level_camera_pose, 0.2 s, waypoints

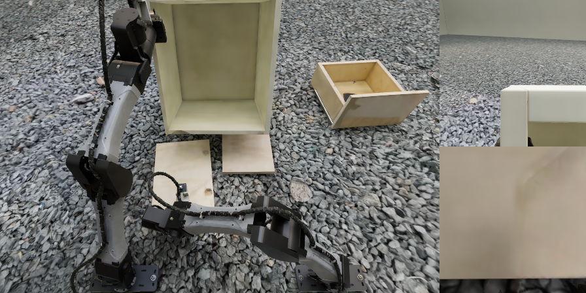R -129 813 268, -4 89 45, 100 0 9, 92. L -204 344 701, 1 -9 100, 100 -1 -1, 13. Camera 828, -2 82 57, 100 2 0
R468703317496589545600500509092 L449586425501491600600499499013

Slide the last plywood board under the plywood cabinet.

R467702323497587549600500507093 L449587425501492600600499499000
